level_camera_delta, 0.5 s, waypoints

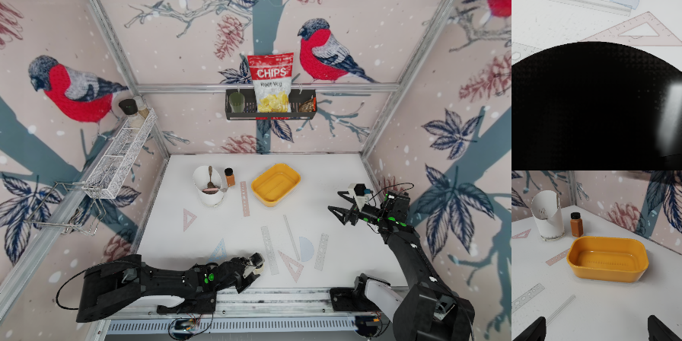R 299 660 411, -75 27 61, 63 2 77, 80. L -8 851 223, 66 66 35, 47 1 -88, 42. Camera 880, 0 76 65, 100 0 0

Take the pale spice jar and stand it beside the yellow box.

R500500500500500500499 L505489508503495495481
